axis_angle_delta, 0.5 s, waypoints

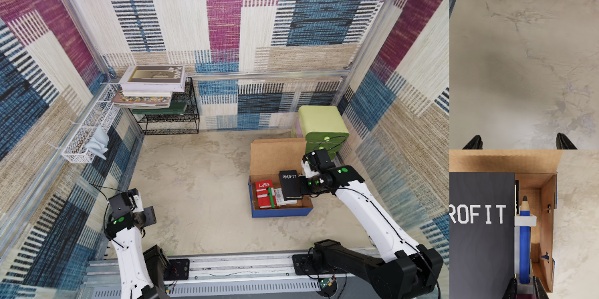R 247 -273 174, 35 -1 -94, 0 -100 1, 15. L 178 388 104, 43 14 -89, 30 -95 0, 61. Camera -109 46 883, 63 0 -78, -3 -100 -3

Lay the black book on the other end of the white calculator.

right position: -0.2 0.0 -5.0; rotation: 0.81 -0.26 0.53 0.6; gripper: 0.0
left position: -0.1 0.0 0.1; rotation: -0.87 0.33 -0.37 0.4; gripper: 6.0
